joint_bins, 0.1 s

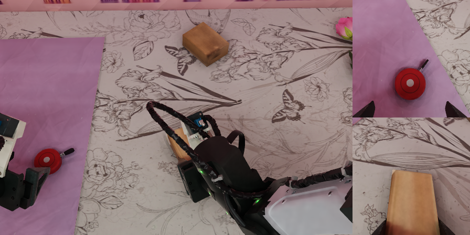R joints 49 110 42 30 15 13, 329 0 26, 69 39 -60, 48 -88 -2, 53. L joints 13 68 21 -1 25 26, 291 297 69, 68 -28 -68, -39 -92 -1, 77. Camera -3 -1 703, 53 5 -85, 2 -100 -4

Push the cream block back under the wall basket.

115 126 126 129 117 120 127 128 128 129 128 128 128 216
